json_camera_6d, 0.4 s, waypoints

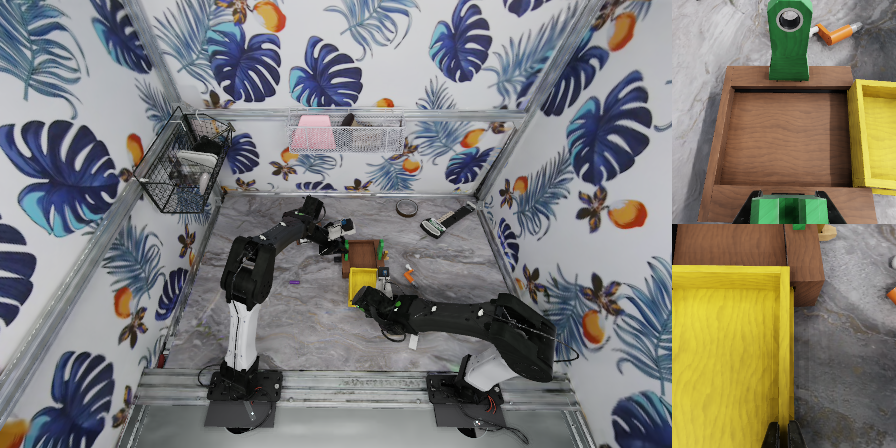R 138 238 896, 2 -3 100, 100 4 -2, 6. L 30 80 972, 76 38 53, 4 78 -63, 31. Camera 907, 0 -63 -78
{"right": {"position": [0.138, 0.238, 0.896], "rotation": [0.036, -0.999, -0.031, 0.999, 0.036, -0.017], "gripper": 0.006}, "left": {"position": [0.030, 0.080, 0.972], "rotation": [0.649, -0.499, -0.574, 0.043, 0.777, -0.627], "gripper": 0.031}}

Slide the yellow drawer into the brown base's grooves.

{"right": {"position": [0.142, 0.227, 0.903], "rotation": [-0.009, -0.999, -0.036, 1.000, -0.010, 0.019], "gripper": 0.000}, "left": {"position": [0.030, 0.080, 0.972], "rotation": [0.649, -0.499, -0.574, 0.043, 0.777, -0.628], "gripper": 0.018}}
